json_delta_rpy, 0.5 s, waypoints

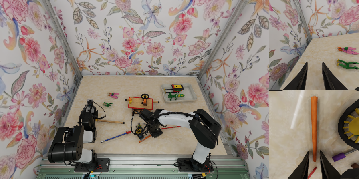R 184 -70 13, -2 0 -100, 88 48 -2, 25. L 340 370 127, 94 30 -14, 26 -93 -27, 35. Camera -137 60 876, 64 -1 -77, 0 -100 1

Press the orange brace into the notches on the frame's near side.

{"right": {"position": {"x": 0.1, "y": 3.7, "z": 33.1}, "rotation": {"roll": 1.6, "pitch": 0.6, "yaw": 0.1}}, "left": {"position": {"x": -9.5, "y": -1.9, "z": -23.5}, "rotation": {"roll": 5.4, "pitch": 19.0, "yaw": -19.9}, "grip": 0.37}}
